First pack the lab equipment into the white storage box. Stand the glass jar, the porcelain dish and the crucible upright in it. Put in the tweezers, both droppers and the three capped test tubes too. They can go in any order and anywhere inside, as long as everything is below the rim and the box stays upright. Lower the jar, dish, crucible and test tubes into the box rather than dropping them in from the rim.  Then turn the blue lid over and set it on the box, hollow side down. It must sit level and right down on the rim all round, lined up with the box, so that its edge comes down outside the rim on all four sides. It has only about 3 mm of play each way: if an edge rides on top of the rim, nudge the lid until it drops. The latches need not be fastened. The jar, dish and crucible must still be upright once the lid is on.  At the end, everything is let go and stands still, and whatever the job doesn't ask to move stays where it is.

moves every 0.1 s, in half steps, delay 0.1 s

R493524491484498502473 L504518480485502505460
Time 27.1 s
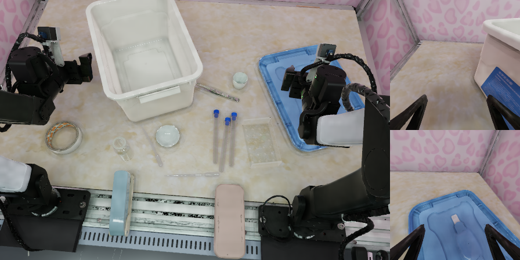C565 R580650366524536590597493477095 L417651380507538592600497494095

R488546482467498502473 L505536461472506510460
R476548479456494502486 L511526442465508516460
R468532483454492501500 L515510431468512521472
R462510487454490501500 L518494423469516524481
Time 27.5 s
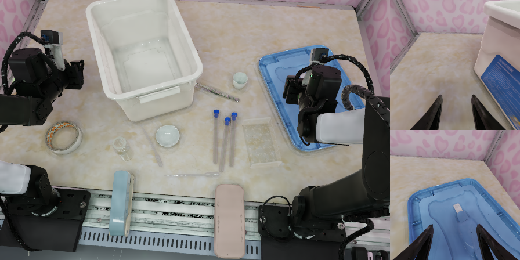C565 R577657364521552583598490482069 L418653374508549587600500491033

R459506483450490501500 L516488418467516528495
R457502478447490502500 L515480415468518530500
R457500474445490502500 L517472416470518531500
R469502470456494502500 L507486434475512524500
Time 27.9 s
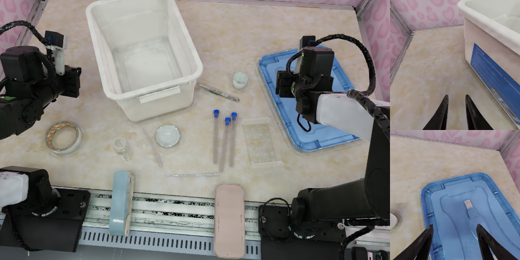C565 R569655365515568572599488491069 L422646363510557581598510481028

R468496472456494502500 L503486434477512525500
R464494472454492501500 L502478432477512525500
R467490480461494501500 L504470441485512522500
R463490480458492502500 L508452443489514521500
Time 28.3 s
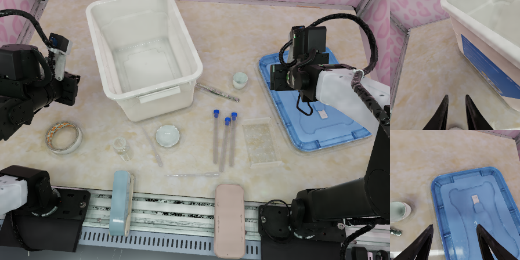C565 R564651365511579561599487498069 L425641354510564576594517472028

R460496471452492502500 L507456436486514523500
R466498473458492502500 L505466446487510521500
R459490473455490503500 L506458442489512521500
R457488467451490504500 L506460438488512523500
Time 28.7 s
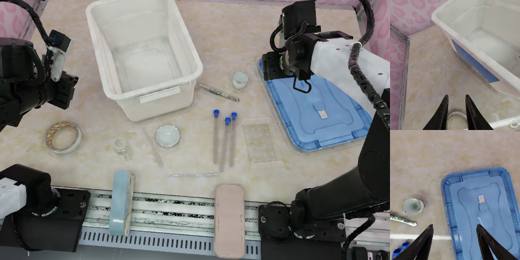C565 R559648365509588547599487505069 L428634347512568573590523464028

R465492470458492502500 L503468450490510520500
R460488466455492503500 L505464450492510519500
R456488459447490502500 L509468447490512520500
R446482469445488503500 L526462441489518521500
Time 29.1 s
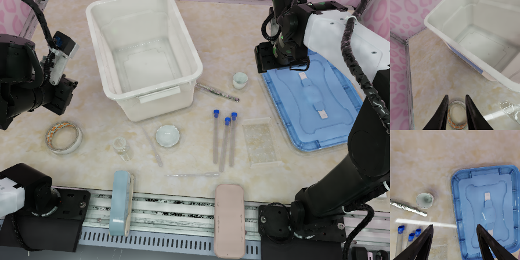C565 R552644366506594532599489512069 L432627340514571569584529453028

R440480467442486504500 L532460442490518520500
R443490464445488503500 L533472446490516520500
R447496465447488502500 L533488451487514521500
R448514479457488504500 L536500454487514521500
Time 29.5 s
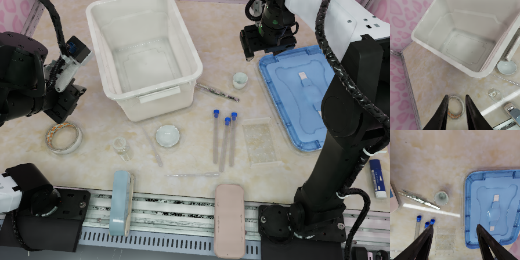C565 R542640370502599516598494521069 L442620331521575563572532438028

R448528494465490505500 L541502458490514520500
R461546501479492504500 L544506462492512519500
R471556508488494504500 L545510464493512517500
R488560487487496501500 L546514467493512517500
